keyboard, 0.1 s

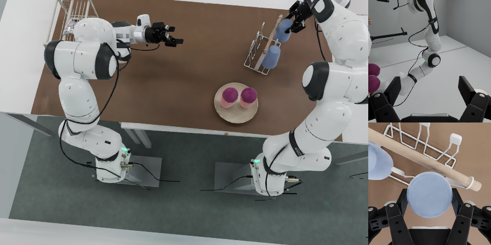R 511 1000 822, -34 94 5, 1 -6 100, 65. L -17 909 694, 87 -38 -31, -40 -92 1, 87. Camera 1193, 1 95 31, 100 -1 0

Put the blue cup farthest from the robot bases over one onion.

R> a1 r24 s1 x40
